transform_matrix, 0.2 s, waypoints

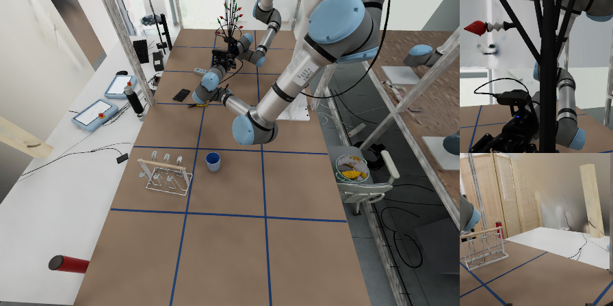R 501 -107 245, 66 72 -23, 72 -69 -12, 72. L 420 18 368, -26 -95 -17, -96 26 0, 15. Camera 373 1108 1006, 2 -57 -82, -100 -4 0
right matrix: 0.240 0.716 0.656 0.501 0.084 -0.688 0.721 -0.107 0.967 -0.118 -0.225 0.245; gripper: 0.072
left matrix: -0.043 -0.964 -0.261 0.420 -0.165 0.265 -0.950 0.018 0.985 0.002 -0.171 0.368; gripper: 0.015

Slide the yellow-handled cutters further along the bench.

right matrix: 0.393 0.536 0.747 0.545 0.144 -0.839 0.525 -0.120 0.908 -0.098 -0.407 0.165; gripper: 0.073
left matrix: -0.042 -0.964 -0.261 0.420 -0.166 0.265 -0.950 0.018 0.985 0.003 -0.171 0.368; gripper: 0.000
